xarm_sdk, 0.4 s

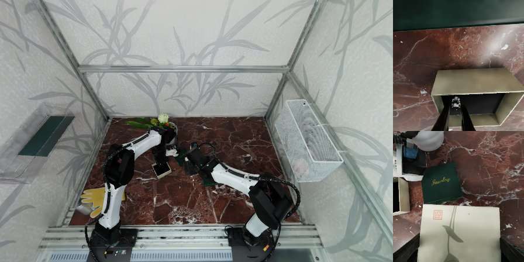R 320 -59 102, 58 21 -79, 28 -96 -4, 87. L 356 140 40, -9 16 -98, -88 -47 1, 14. Camera -115 -59 905, 63 -1 -77, -1 -100 0
right.set_servo_cartesian([319.8, -59.0, 101.9, -176.8, -38.1, 14.5])
right.set_gripper_position(776)
left.set_servo_cartesian([355.6, 139.6, 40.5, 179.6, 10.8, -62.1])
left.set_gripper_position(125)

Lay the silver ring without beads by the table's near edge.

right.set_servo_cartesian([319.8, -58.9, 102.0, -176.8, -38.1, 14.6])
right.set_gripper_position(753)
left.set_servo_cartesian([356.9, 140.2, 27.6, 180.0, 10.2, -62.3])
left.set_gripper_position(126)
